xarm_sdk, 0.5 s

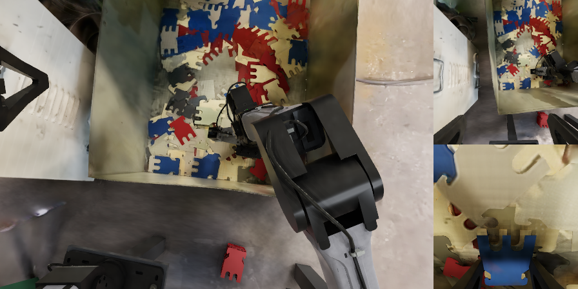R 343 -13 71, 0 -1 -100, 100 1 0, 53. L 278 259 591, 45 -2 -89, 0 -100 3, 92. Camera 207 4 803, 16 11 -98, 16 -98 -8
right.set_servo_cartesian([343.0, -12.5, 71.2, -179.9, 0.3, 90.4])
right.set_gripper_position(493)
left.set_servo_cartesian([277.9, 258.6, 591.0, 178.2, -26.6, 0.8])
left.set_gripper_position(850)

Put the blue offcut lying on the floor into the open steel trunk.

right.set_servo_cartesian([341.2, -13.9, 75.4, -179.4, 0.4, 90.4])
right.set_gripper_position(808)
left.set_servo_cartesian([277.8, 258.5, 591.2, 178.2, -26.6, 0.7])
